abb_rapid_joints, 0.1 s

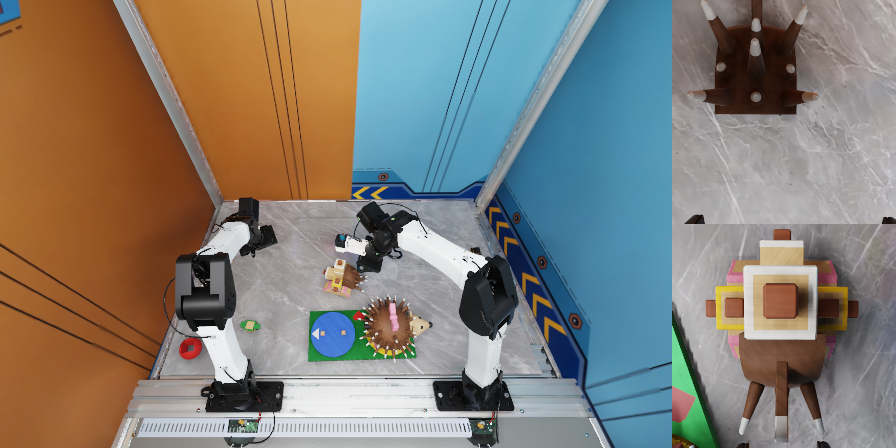R joints 36 111 98 -60 -12 -37, 332 -19 143, 10 33 -94, 96 -27 1, 30. L joints 2 109 81 -36 -2 -20, 452 326 93, 43 5 -90, 35 -93 12, 81. Camera -124 56 884, 65 0 -76, 0 -100 -1
T_ROB_R: MoveAbsJ [35.5,111.3,97.8,-59.9,-12.4,-36.9], vmax, fine, tool0;
T_ROB_R: g_MoveTo 30.0;
T_ROB_L: MoveAbsJ [2.0,109.3,80.5,-36.2,-1.9,-19.5], vmax, fine, tool0;
T_ROB_L: g_MoveTo 80.6;

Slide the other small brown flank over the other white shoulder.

T_ROB_R: g_MoveTo 30.2;
T_ROB_L: MoveAbsJ [3.1,113.8,80.9,-29.1,-7.7,-16.5], vmax, fine, tool0;
T_ROB_L: g_MoveTo 80.7;
